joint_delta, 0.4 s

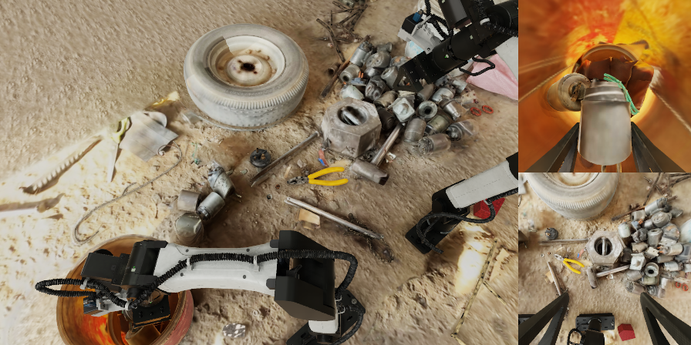R joints -14 77 99 -85 -5 -11, 271 -260 331, 47 -3 -88, -3 -100 2, 94. L joints 46 103 86 -60 -3 -21, 264 494 138, 12 20 -97, 92 -39 4, 62. Camera 5 407 895, 42 -33 -85, -62 -79 0

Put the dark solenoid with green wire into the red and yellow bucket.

L504493502558531505474
